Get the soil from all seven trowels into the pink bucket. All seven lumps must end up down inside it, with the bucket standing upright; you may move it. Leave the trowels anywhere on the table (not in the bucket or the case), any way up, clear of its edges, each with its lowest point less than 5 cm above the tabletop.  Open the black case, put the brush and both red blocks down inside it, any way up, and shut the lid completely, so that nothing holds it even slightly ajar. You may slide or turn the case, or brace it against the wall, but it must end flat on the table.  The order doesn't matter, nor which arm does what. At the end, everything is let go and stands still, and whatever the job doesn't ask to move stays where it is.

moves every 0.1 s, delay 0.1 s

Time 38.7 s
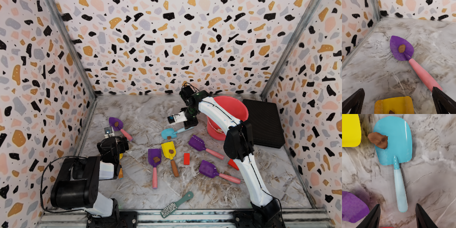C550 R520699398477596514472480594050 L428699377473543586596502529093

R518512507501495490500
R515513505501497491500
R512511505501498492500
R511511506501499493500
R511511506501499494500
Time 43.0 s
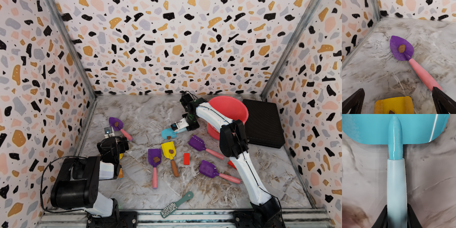C550 R527719405488598514461482591023 L428699377473543586596502529093

R497501497
R497501498
R497501498
R497501498
R498493496499500500477
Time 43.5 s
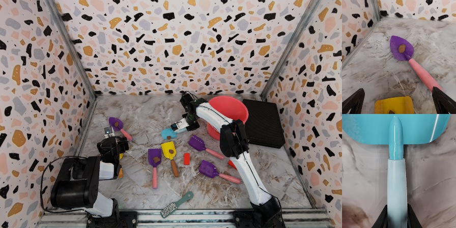C550 R527719405488598515461482590023 L428699377473543586596502529093

R499485495499500500477
R500469494500500500478
R503453494500500501478
R504443496501501501478
R505439497
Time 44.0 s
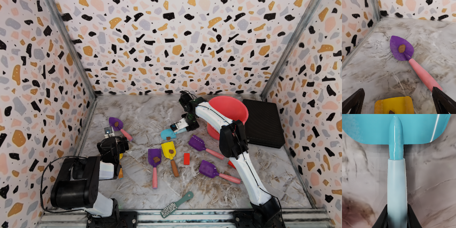C550 R526715403489599513459484590023 L428699377473543586596502529093

R505454496
R507473494
R507487493
R506490496
R504490499
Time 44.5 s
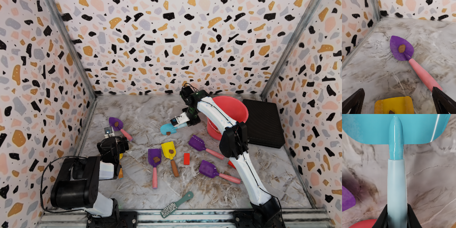C550 R526704403488598514460483590023 L428699377473543586596502529093

R503489501
R502489502
R502491502
R502495501
R501498500
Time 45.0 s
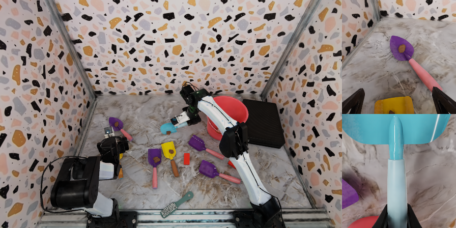C550 R526702403488598514460482590023 L428699377473543586596502529093

R501498500
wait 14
R500490496502499501490
R500481493503499502490
R502464483504498502490
R501451477506497503490
R505443468506497503490
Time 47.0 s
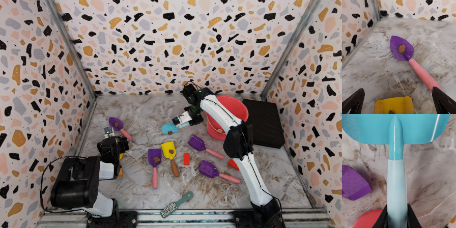C550 R529698399488598513460483590023 L428699377473543586596502529093

R506441462505496502490
R509444464505496501490
R514451467504497499490
R522465476502499496490
R528475484502501495490
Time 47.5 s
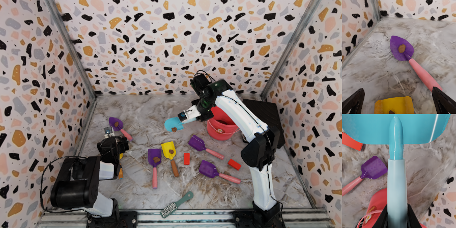C550 R533668386482596523459471587023 L428699377473543586596502529093

R535485494502503493490
R541489501503504492490
R546492506503505491490
R547495509503505490490
R546498510502505490490
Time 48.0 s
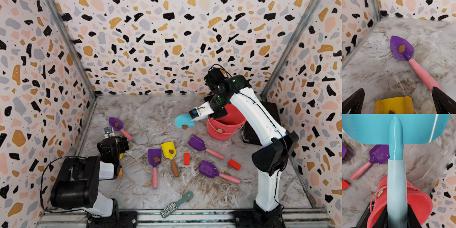C550 R547659383487595527463470588023 L428699377473543586596502529093

R546500510502505489490
R546501510501505489490
R546501510501505489490
R546500510501505489490
R547499510502505490490
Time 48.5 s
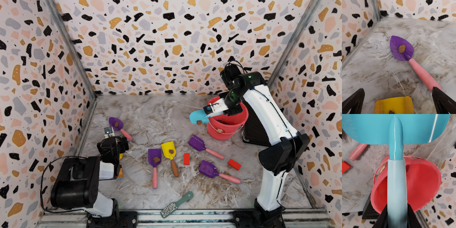C550 R565657386497595530470471591023 L428699377473543586596502529093

R547498510502505490490
R547497510502505490490
R546498512502505489490
R546498512502505489490
R545496515503505489490
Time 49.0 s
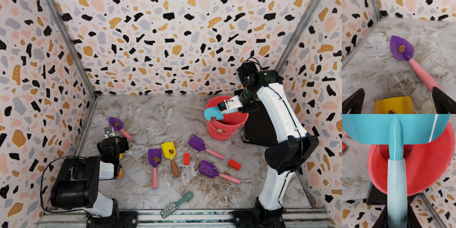C550 R583655389507595531477471593023 L428699377473543586596502529093

R545494518505506489490
R544493525508506487490
R542495530510506485490
R534498535514506480490
R528500538516506477490
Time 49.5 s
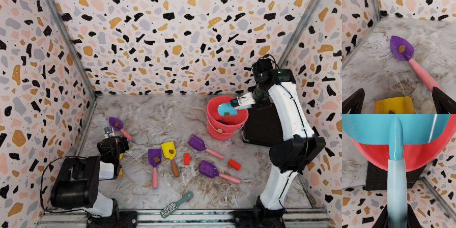C550 R600652393520591537483466593023 L428699377473543586596502529093

R517504536517505474490
R508499535519504472490
R500495533521504471490
R498492532523504471490
R499490531524506470490
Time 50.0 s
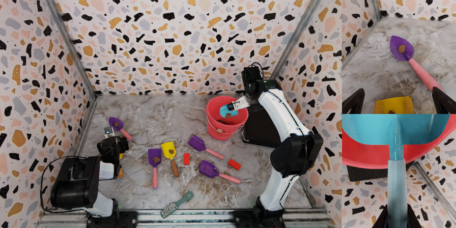C550 R603658401544576547476459588023 L428699377473543586596502529093

R500489530524507470490
R499488529524507471490
R498489525524507471490
R499499516515505473490
R499508508506504475490
